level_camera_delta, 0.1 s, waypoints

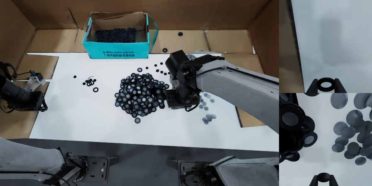R 137 524 177, 1 100 -4, 100 0 9, 18. L -406 526 171, 2 100 -4, 100 -2 -2, 24. Camera 567, -2 91 41, 100 2 0

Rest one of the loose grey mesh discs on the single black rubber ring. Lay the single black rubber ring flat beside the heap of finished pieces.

R500487503502500500485 L498485504503500501488
